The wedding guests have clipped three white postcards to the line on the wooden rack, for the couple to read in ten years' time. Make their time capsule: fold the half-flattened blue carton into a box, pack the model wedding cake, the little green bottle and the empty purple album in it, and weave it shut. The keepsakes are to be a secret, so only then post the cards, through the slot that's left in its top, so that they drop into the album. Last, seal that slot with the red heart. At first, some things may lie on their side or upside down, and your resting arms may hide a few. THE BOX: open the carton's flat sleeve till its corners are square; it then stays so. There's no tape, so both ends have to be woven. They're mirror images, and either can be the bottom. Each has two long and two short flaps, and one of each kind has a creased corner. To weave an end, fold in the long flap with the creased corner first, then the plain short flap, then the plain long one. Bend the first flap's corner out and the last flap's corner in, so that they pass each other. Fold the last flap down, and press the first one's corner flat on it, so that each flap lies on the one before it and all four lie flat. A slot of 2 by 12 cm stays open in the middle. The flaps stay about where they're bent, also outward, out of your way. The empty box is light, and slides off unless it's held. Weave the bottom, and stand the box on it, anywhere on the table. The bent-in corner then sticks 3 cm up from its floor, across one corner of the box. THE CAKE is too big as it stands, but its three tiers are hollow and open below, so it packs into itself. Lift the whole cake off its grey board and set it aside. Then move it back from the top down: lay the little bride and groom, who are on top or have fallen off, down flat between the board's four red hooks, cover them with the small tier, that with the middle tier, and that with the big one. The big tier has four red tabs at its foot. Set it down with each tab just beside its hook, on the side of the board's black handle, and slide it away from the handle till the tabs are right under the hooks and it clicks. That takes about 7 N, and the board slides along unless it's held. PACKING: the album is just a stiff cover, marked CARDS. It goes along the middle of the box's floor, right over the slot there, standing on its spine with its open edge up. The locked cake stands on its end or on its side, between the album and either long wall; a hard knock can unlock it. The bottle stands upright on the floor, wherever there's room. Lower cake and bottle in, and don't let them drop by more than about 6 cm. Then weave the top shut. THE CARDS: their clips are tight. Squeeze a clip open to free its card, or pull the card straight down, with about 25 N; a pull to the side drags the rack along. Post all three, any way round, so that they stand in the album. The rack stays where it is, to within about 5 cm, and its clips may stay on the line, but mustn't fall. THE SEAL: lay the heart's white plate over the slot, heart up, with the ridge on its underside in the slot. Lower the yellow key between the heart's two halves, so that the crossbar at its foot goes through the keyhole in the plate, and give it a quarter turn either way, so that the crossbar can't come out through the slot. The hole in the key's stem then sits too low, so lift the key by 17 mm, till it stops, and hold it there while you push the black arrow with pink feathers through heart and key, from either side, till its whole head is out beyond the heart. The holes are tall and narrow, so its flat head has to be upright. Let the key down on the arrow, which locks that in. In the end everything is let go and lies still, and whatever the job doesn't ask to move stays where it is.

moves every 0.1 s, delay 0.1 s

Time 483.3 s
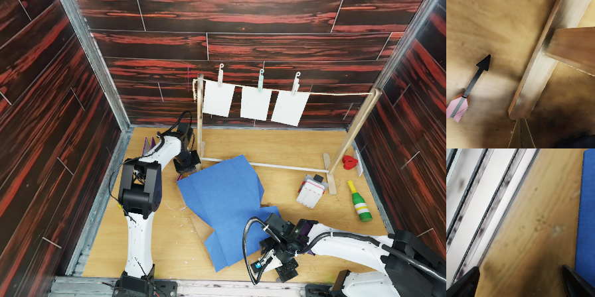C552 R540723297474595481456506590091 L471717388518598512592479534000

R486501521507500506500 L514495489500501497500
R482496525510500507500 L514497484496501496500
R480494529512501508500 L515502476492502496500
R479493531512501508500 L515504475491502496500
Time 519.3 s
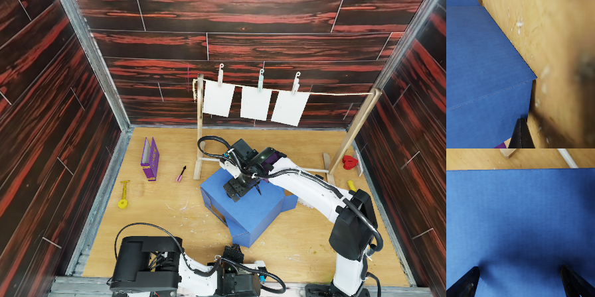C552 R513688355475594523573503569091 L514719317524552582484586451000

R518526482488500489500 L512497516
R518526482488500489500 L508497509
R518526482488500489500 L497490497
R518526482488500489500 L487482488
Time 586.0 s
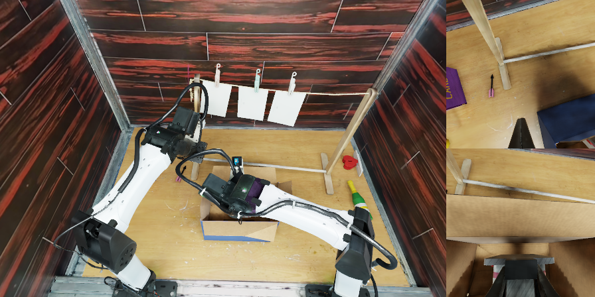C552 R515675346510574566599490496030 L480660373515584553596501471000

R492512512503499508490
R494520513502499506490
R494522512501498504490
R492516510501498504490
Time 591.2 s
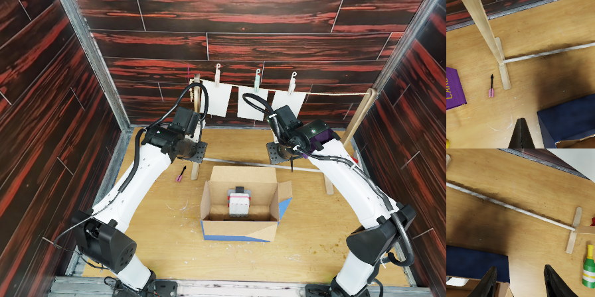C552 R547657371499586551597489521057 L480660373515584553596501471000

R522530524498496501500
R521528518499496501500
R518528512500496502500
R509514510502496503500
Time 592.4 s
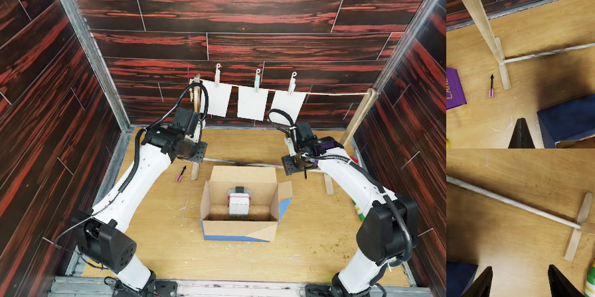C552 R568687376504592540598488518063 L480660373515584553596501471000

R512528506498505503500
R517531503498504504500
R522536498497504503500
R527528495498503504500
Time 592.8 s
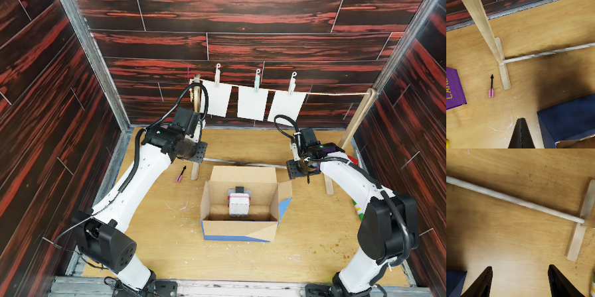C552 R575697375505593536599490512063 L480660373515584553596501471000

R528515495502501505500
R532507494504500505500
R521501498505499504500
R520500497505497504500
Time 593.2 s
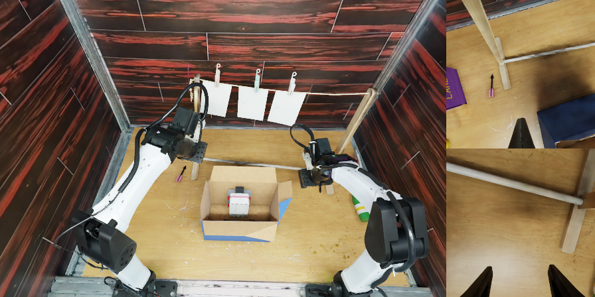C552 R588702370505594535599492507063 L480660373515584553596501471000

R523502495504496504500
R529504489504496505500
R524501494504497504500
R522500494505496504500
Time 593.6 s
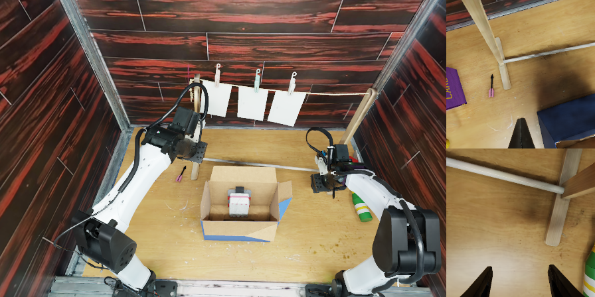C552 R599703365503593537600495505063 L480660373515584553596501471000

R522501494505494504500
R528502489505494505500
R522501494504495504500
R520500494505494503500
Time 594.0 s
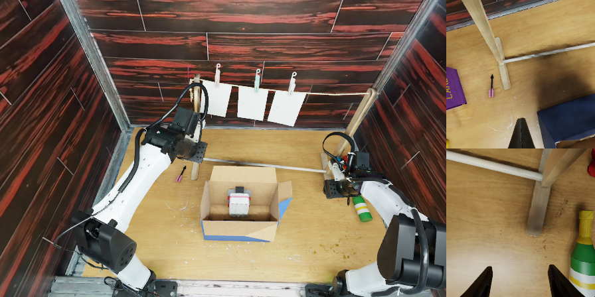C552 R609704360500592539600497505063 L480660373515584553596501471000

R521500493506493504500
R528502488507493504500
R522500493506495503500
R519500494506494503500
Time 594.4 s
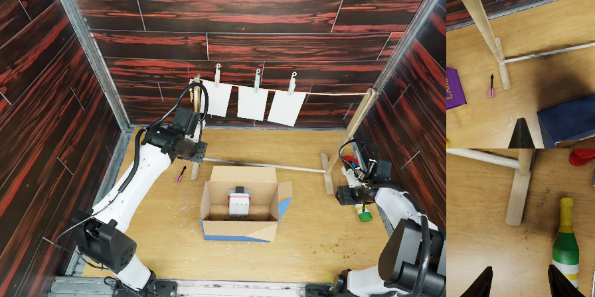C552 R620705355499590543600499505063 L480660373515584553596501471000

R519501494506493503500
R524502490506494504500
R519502493505496503500
R512503499505496503500
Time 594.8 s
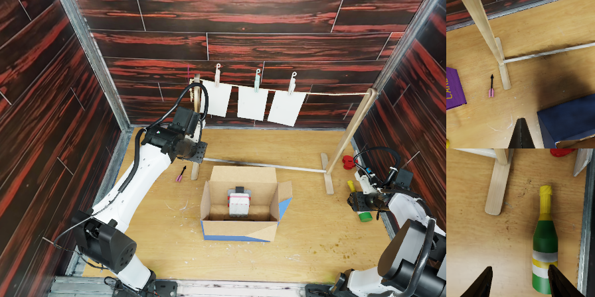C552 R629705350498589546600500506063 L480660373515584553596501471000

R509505502505496502500
R511506503504498502500
R512508502503499502500
R509509503503499503500
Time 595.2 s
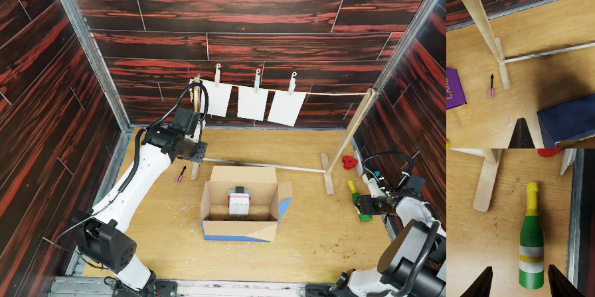C552 R633704349499587550600498506063 L480660373515584553596501471000

R505510504502499504500
R502511503501499504500
R499513502499499505500
R499514500499500505500
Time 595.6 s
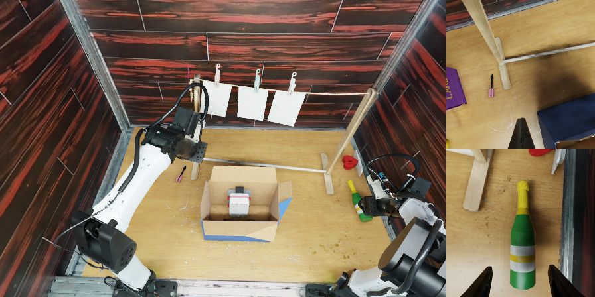C552 R635705349499586551600498505063 L480660373515584553596501471000

R499516499498500506500
R498514500499500505500
R497511502499499505500
R496509503500499505500
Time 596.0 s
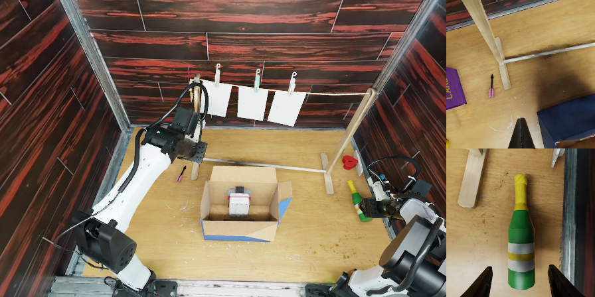C552 R636707348499587549600499504063 L480660373515584553596501471000

R496508503500499504500
R496508503500499504500
R496508503500499504500
R496507503500499504500
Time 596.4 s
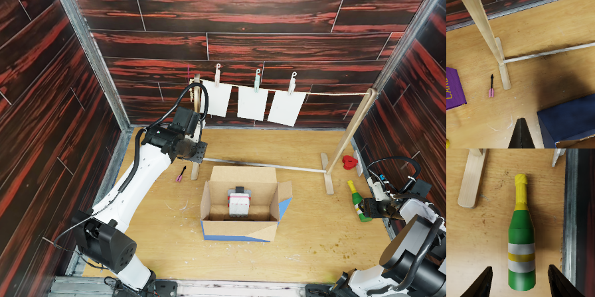C552 R636708348497587549600501504063 L480660373515584553596501471000

R497504502
R498501501
hold
hold
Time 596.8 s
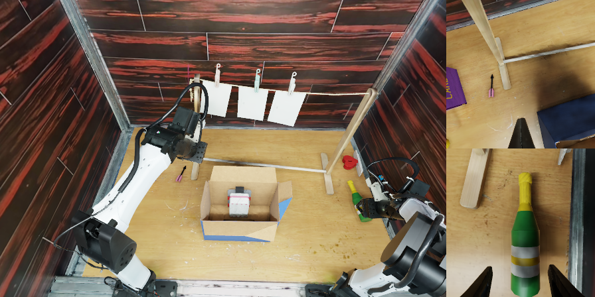C552 R635709349495587550600503505063 L480660373515584553596501471000

hold
hold
R503511505502502501500
R506520509504503501500
R506520509504503502500
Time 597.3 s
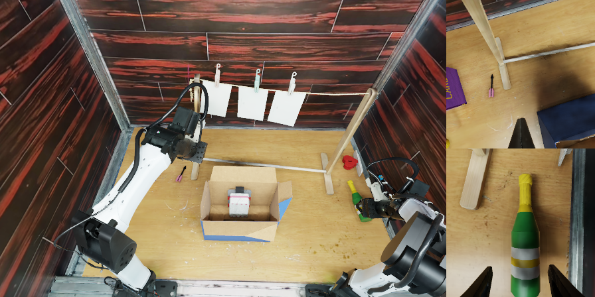C552 R635712350494586551600504505063 L480660373515584553596501471000

R505517512503502500500
R504510515503501498500
R502510516503501498500
R500511513
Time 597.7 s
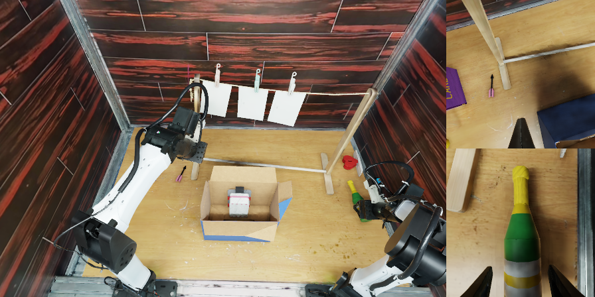C552 R637718352494585552600505503063 L480660373515584553596501471000

R500510510
R501507508
R502506507
R501507507
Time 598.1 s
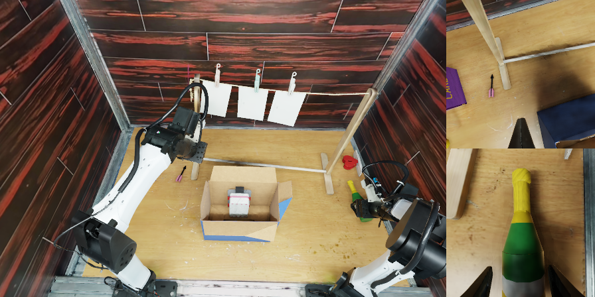C552 R636720355494584553600505503063 L480660373515584553596501471000

R501508506
R501506504
R501503502
R501501501
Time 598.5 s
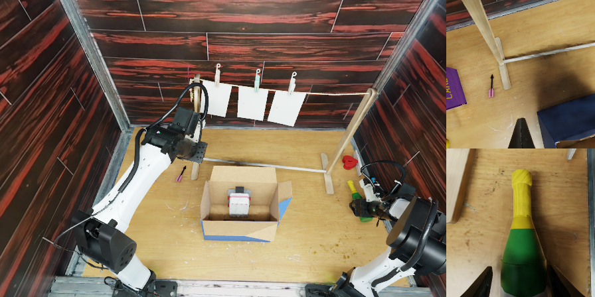C552 R636722356494584554600505503063 L480660373515584553596501471000

R501502501
R503501500
R504501499499500499500
R504500498499500499493
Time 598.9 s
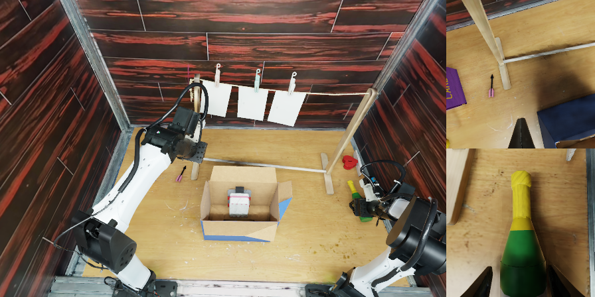C552 R636722356495584554600504503063 L480660373515584553596501471000

R504500499500500499493
R503500499500500499487
R502500499500500499487
R502500500500499499487
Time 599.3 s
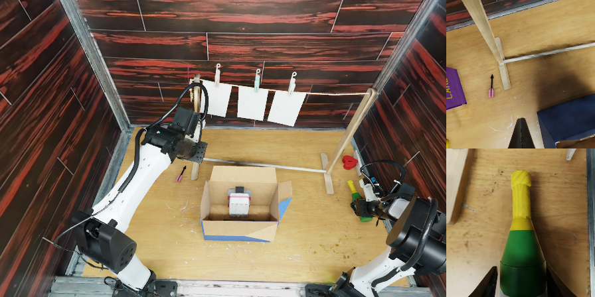C552 R636722356495584554600504503046 L480660373515584553596501471000

R502500499500499499487
R501500499499499500487
R501500499499500500493
R501500499499500500493
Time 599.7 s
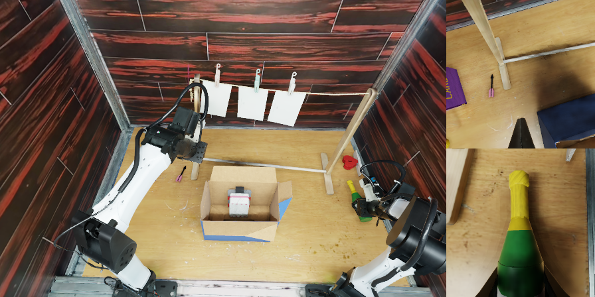C552 R636722356495584554600504503043 L480660373515584553596501471000

R501500499499500500493
hold
hold
hold
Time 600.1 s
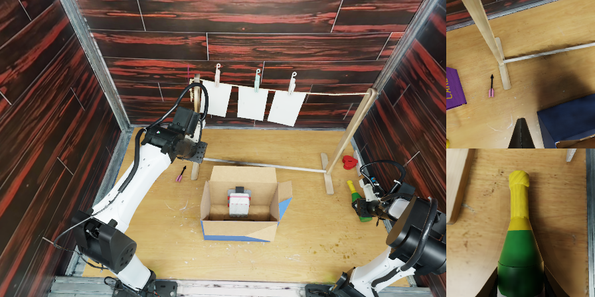C552 R636722356495584554600504504043 L480660373515584553596501471000

R498496496498501502490 L508495489498503497518
R494492493496500503490 L515489478495506494518
R490478496502500502490 L525474466496510491531
R487464501508499500490 L532458458498512488518
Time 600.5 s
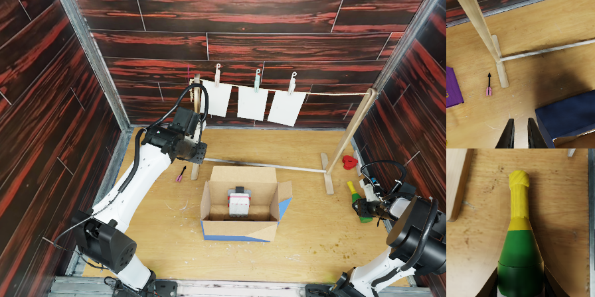C552 R636722354493586550600506503043 L482660370519585549595498468026

R475452501516499499490 L537445453501513486521
R464446501521498500490 L535441450501513485513
R450448498524498501490 L533442449501512485507
R444448500526498502490 L532446449499512486500
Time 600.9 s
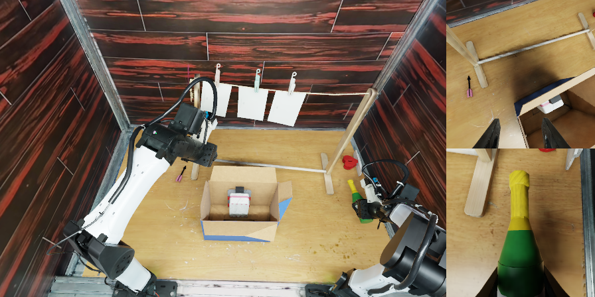C552 R627710350495580559600504504043 L494644358537580547588486454046

R443449502528499501490 L531449449498512486500
R446447504529500501490 L531450450498512486500
R449445505530502499490 L530454451497512487500
R454445505531504498490 L531459452496512489500
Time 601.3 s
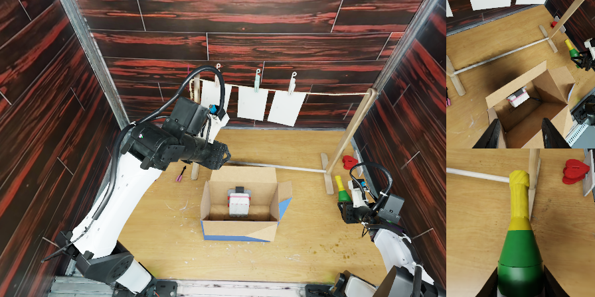C552 R607699347492566575600502509043 L504626344554572543578476442046

R459441505532506497490 L533465464498511489500
R463437505533508497490 L534470476501509489500
R472437506531508497490 L523485486500506493500
R479438506530508499490 L515494491499503496500
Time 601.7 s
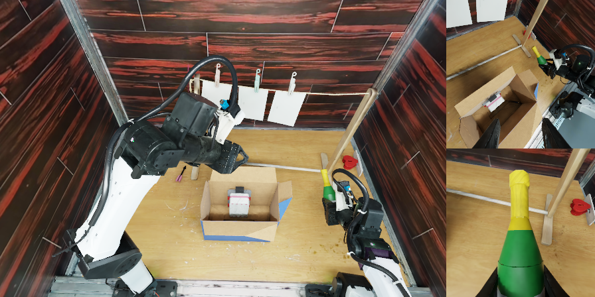C552 R589686346490547588599493514043 L514616335566566537568469434046

R486440505528509500490 L509498494498502498500
R493449505524509501490 L507497495
R490447503523506502490 L506497496
R489441502524504503490 L504497495
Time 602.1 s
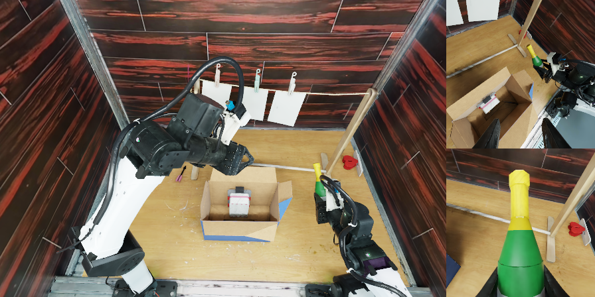C552 R582678346493536593598487512043 L516617335566566535568468434046

R484432501527503503490 L503496495
R485432502526502505490 L502495495
R486425502527502506490 L502496496
R487421501527502507490 L502495496
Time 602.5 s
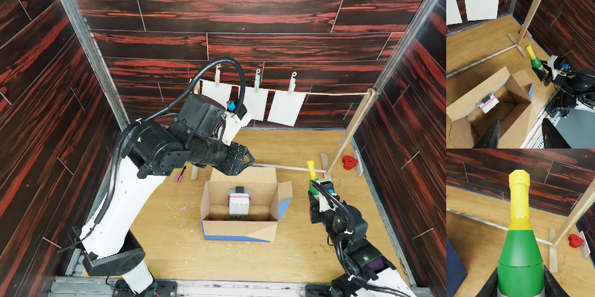C552 R575669346491525596597482514043 L517617334567566535567467433046

R484417499527501507490 L501496497
R485426498525500507490 L500497498
R487428498523501508490
R487428497523501509490
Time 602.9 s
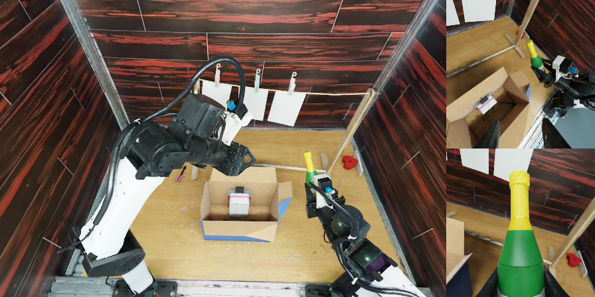C552 R569659345488514598596478515043 L517616334568565535566467433046

R482423495524500510490
R487428495523500511490
R486429493523500513490
R484430491523500515490
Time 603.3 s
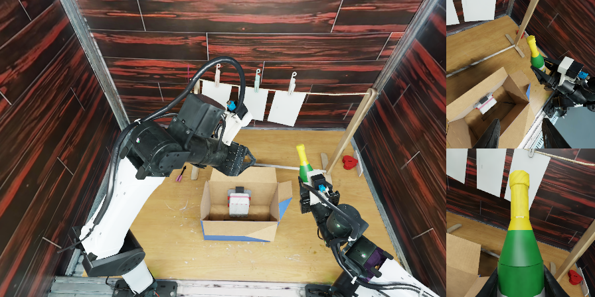C552 R562649345484505599595475516043 L517616334567565534566467433046

R478427488524499517490
R486433489522500517490 L500498500
R486441486521499519490 L500497500
R482448483521498520490 L499497500
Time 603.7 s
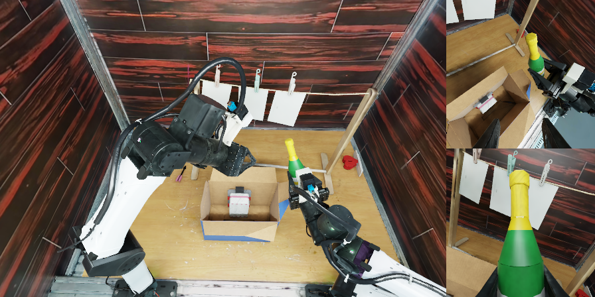C552 R551641345480494598595474518043 L517617334567566534567467433046

R474451479521495521490 L499497500
R473465478519494520490 L500497500
R477477478517495519490 L500497500
R482482478515495519490 L499497500
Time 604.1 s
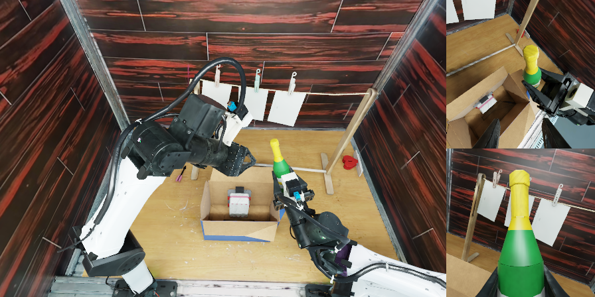C552 R537638341472482594594476523043 L517616334567566534566467433047

R493479482513497518490 L500498500
R500480485510498516490
R504482488507498514490
R501489489505497511490
